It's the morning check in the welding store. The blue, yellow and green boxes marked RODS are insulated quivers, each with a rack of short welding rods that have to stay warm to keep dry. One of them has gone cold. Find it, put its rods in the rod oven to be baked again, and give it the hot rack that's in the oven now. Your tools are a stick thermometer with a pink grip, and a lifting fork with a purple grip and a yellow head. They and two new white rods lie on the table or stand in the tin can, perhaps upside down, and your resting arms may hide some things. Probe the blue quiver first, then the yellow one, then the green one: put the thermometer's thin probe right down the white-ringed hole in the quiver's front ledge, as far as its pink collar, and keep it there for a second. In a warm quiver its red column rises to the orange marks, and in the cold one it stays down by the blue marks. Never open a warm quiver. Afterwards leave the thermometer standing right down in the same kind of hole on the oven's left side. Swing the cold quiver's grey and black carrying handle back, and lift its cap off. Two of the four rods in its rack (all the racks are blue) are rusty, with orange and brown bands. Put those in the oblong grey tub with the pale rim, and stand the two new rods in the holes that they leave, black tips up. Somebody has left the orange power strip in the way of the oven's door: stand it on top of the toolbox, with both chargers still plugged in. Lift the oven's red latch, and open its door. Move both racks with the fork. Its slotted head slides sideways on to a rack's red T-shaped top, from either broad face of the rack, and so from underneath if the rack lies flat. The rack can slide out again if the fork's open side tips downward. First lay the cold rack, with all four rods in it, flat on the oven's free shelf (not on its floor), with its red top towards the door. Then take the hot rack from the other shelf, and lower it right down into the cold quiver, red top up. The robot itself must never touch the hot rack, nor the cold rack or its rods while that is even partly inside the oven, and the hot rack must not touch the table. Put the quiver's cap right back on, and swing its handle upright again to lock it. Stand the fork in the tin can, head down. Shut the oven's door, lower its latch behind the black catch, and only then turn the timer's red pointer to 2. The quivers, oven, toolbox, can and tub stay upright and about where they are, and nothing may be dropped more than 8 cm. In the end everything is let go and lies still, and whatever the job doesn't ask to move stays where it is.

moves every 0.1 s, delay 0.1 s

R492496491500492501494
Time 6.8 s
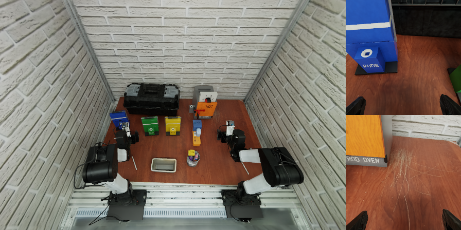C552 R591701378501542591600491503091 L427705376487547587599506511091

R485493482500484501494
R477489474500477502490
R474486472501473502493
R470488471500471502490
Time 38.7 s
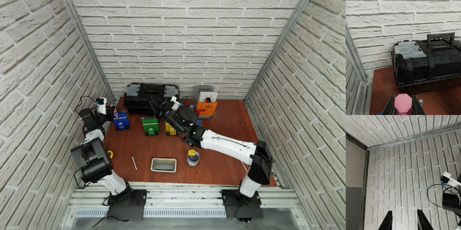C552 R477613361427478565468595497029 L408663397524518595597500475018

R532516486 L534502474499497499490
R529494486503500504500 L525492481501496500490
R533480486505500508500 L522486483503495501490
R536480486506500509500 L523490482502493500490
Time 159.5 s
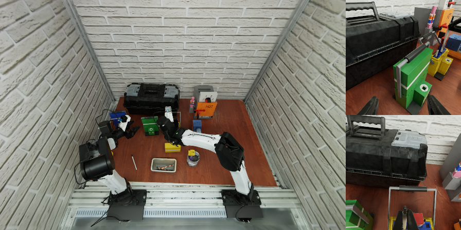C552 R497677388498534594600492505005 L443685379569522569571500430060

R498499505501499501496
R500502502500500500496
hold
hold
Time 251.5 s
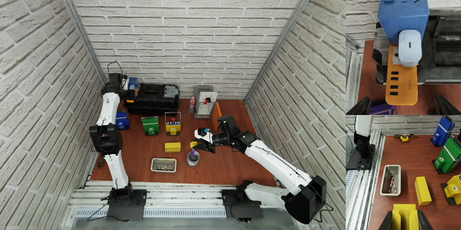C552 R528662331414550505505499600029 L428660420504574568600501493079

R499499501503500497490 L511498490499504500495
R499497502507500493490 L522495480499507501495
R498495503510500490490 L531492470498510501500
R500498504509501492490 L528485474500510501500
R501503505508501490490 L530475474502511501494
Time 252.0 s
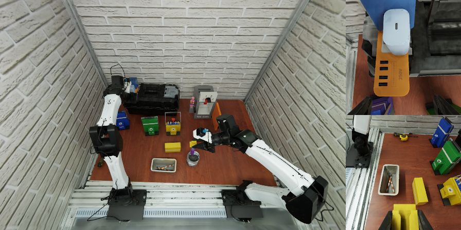C552 R526658331416554508503490599029 L434663415507577564599501487075

R502506505509502488490 L529477470501511501494
R500502505511501487490 L534484463499512502500
R501502506509501490490 L527489469498510501500
R500504508509502489490 L529489469498510501495
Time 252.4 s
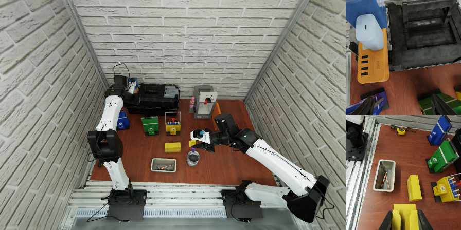C552 R526657331421560512502482598029 L442658409511576564598503479070

R499506509509502488490 L529489468498511501495
R496505509511501487490 L533490462497512501500
R498504509509502490490 L526490468497510501500
R498505511509502489490 L527488467498510501494
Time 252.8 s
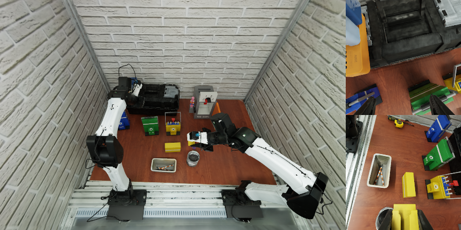C552 R524657332427566519499472596029 L452656400517577561595504468066

R497506512510502489490 L527489466497510501494
R494504512512502487490 L532490460496512501500
R497505510510502490490 L525491467497510501500
R497504512510502490490 L525492466497510501494
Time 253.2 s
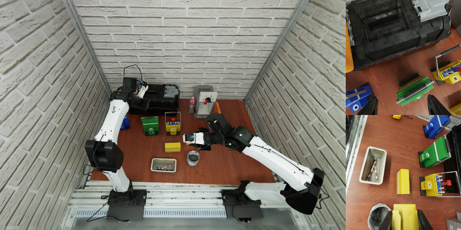C552 R522657333433570524496464593029 L459653394521578558591505460060

R496505514511503489490 L525493464496510501494
R492504515513502488490 L530493460495511501500
R494504512510502490490 L524493466496509501500
R496504514511503490490 L523492466497509501494
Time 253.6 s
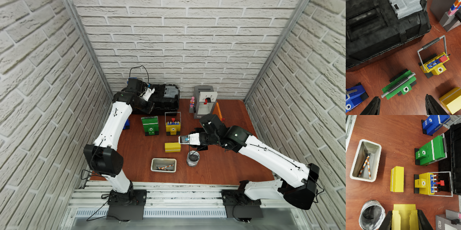C552 R519657335439573531492456589029 L468651387526580554587505451055

R495504515512503489490 L523492464497509502494
R491504515513502487490 L528491460496511502500
R494504514510502490490 L521493467497509502500
R493505517513502488490 L521500472497508502500
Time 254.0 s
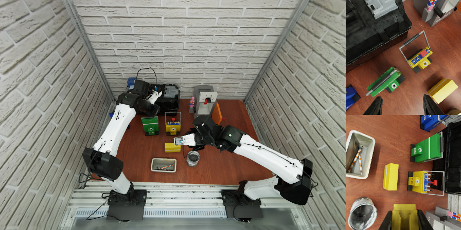C552 R516657337446575538487448584029 L478649378531581549581504442050

R490505519516503486490 L524505477498508502500
R490504516514502488490 L519505482498506502500
R488505518515502486490 L512503485499504501500
R488504522518503485490 L500499492
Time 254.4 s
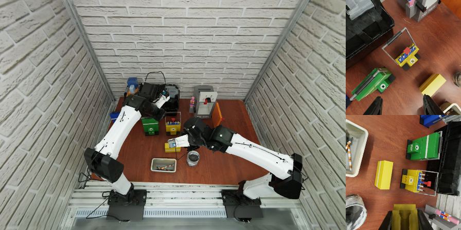C552 R512659339454576545480441578029 L486651373534583544575504434050

R481503525521503483490 L495499494
R480506525522502481490 L495497495
R480505527523503481490 L495496495
R480503528524503482490 L496496496
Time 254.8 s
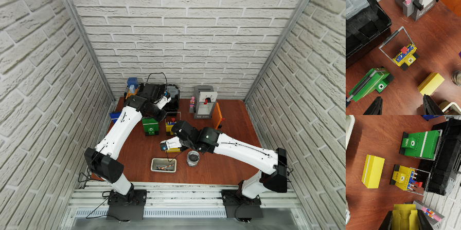C552 R505661343465574557468433568029 L487651372534583543575504434050

R479501529525503482490 L497497497
R478501529525503482490 L498500499
R477501529525503481490 L499502500
R477501529525503481490 L499502500
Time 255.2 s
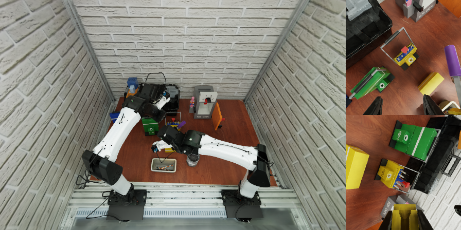C552 R497663349477567571455428553029 L486650371534583545575505434050

R477501529525503481490
R478501528525503481490
R479501527524503482490
R481499524522503484490
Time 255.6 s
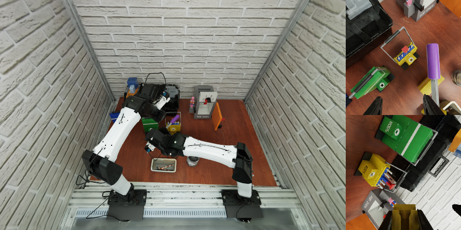C552 R486666356487553584440428536029 L486650371534583545575505434050

R485498521520504486490
R492496515515504490490
R494496513513504492490
R495496511512504493490
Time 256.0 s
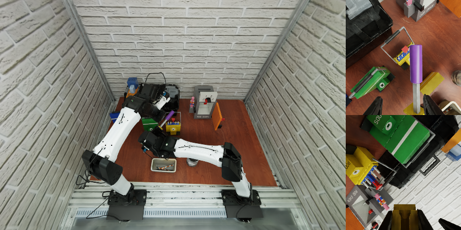C552 R482667360491543590433431527029 L486650371534583545575504434050

R493498511511504493490
R494502510510503493490
R494503509509503493490
R495503509509503493490
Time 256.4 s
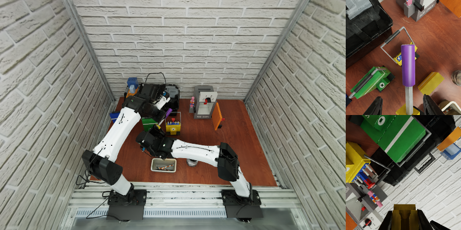C552 R479666362493537593429433521029 L486650371534583545575504434050

R495504509509504493490
R497503507507504495490
R499501505506504496490
R502500504505504498490
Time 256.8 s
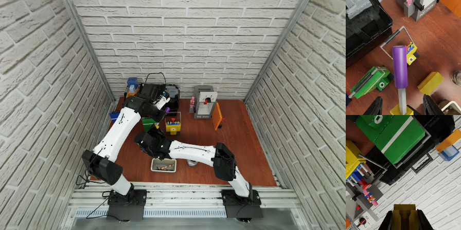C552 R477667363494533594426435518029 L486650371534583544575504434050

R502500504504504498490
R503502503504504498490
R503502503503504498490
R503504503503503498490
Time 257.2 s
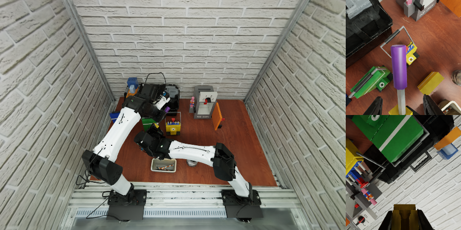C552 R477666363495531595426435518029 L486650371534583544575504434050

R502504502502502498490
R501502501
R501502500
R501503500
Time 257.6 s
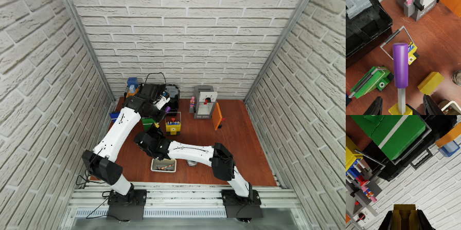C552 R477666364498529596426435518029 L486650371534583544575504434050

R500504500
R500504499
R500504499
R500503499
R500503499
R500503499
R500503500
R500502500
hold
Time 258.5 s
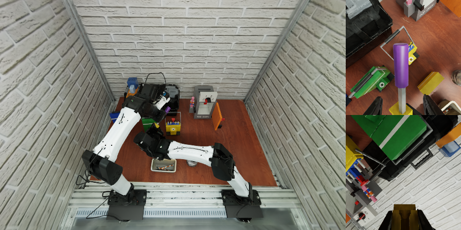C552 R477666364498529596426435518029 L486650371534583544575504434049

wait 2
L503505505500499500500
L505510510500498500500
L505510510
L504508509
L503505506
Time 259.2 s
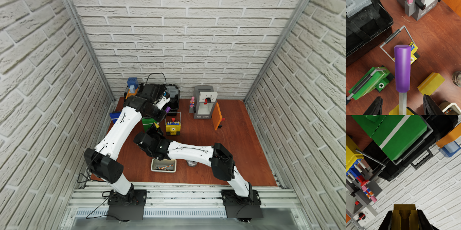C552 R477666364498529596426435518029 L486652372533584544576504435049

L502503504
L502504503
L502504503
L501504502
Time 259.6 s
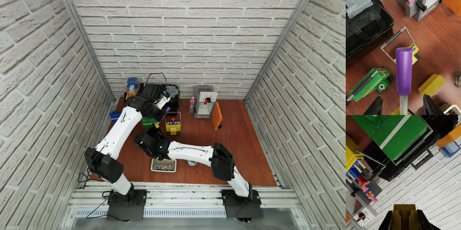C552 R477667364498529596426436518029 L486652373533583545577504436049

L501502501
hold
L503504502
L504508504
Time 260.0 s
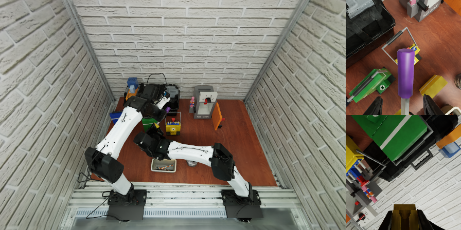C552 R477667364498529596426436518029 L486653374533583545577504436049

L505511505
L504508504
L504507504
L504506504
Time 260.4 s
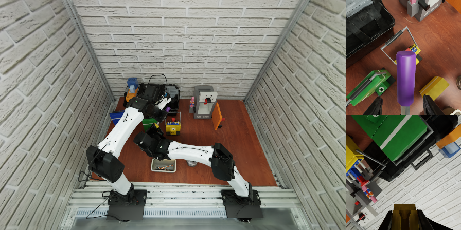C552 R477667364498529596426436518029 L487656375533583545577504436049

L505508504
L505510504
L504509504
L503505503
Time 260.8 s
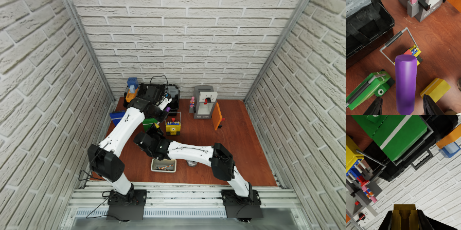C552 R477667364498529596426436518029 L488658376533583545577504436049

L502502502
L502501500
hold
L501502500500500500460
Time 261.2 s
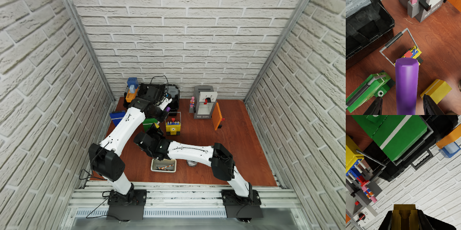C552 R477667364498529596426436518029 L488658377533583546577505436049

L501502500500500500460
L500502500500500500470
L500500500500500500481
L500500500500500500481
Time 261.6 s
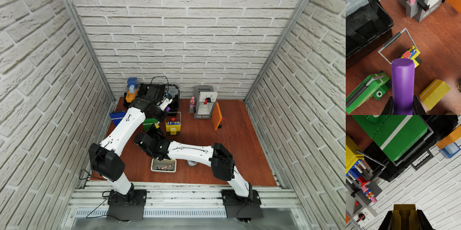C552 R477667364498529596425436518029 L489659377534583545577504436020

L500500500500500500481
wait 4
R501499500500500501528
R501499500500500501528
R501499500500500501525
hold
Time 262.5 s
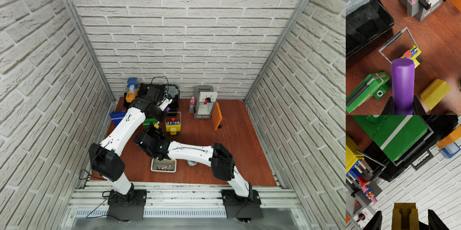C552 R477667364498529596425436518056 L488659377533583545577504436020

hold
hold
R500498500
R500497500
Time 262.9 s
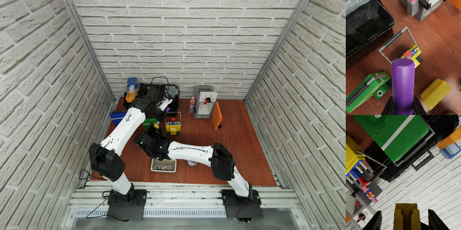C552 R477667364498530595425436518056 L488659377533583545577504436020

R501493486
R502489471
R504485459
R518487462495501508500
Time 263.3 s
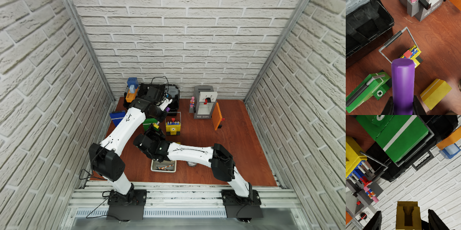C552 R477668360497530595425436518056 L488659377533583545577504436020

R535492473492502514500
R545499488488503519500 L507500501506501494490
R543503496486503522500 L514502501512501489490
R534505501485502525500 L519503500517502484490
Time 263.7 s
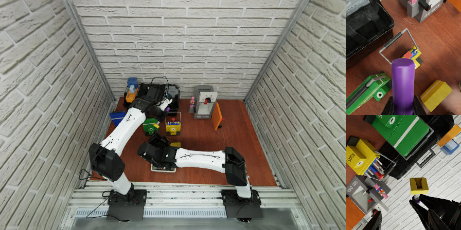C552 R486666350494535593433429522056 L489661377534582546577504436020

R528509502485501525500 L523492501522502480490
R524510502484501526500 L524479507527502477490
R520508502485500527500 L524474511529502475490
R518506503485500528500 L522473511529502475490
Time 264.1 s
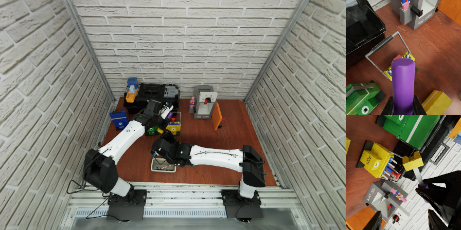C552 R499670351487547587451420536056 L494669375547568557576502435020

R518505503485500529500 L520472510529502475490
R516504504485500529500 L518470509529502475490
R514504504485499529500 L517466508530502474490
R512504504485499529500 L515463507531502474490
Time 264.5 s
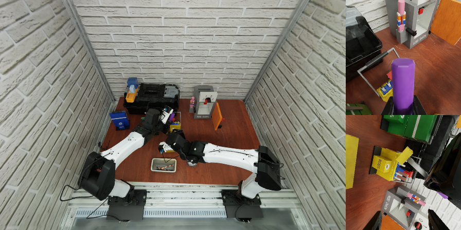C552 R509673353478555581472417549056 L499672376558546567576500435020

R511504503485498528500 L513462505531503474490
R510503503485498529500 L511464504531503474490
R510502503485498529500 L510469503530503475490
R510501503486498529500 L507478509527502477490
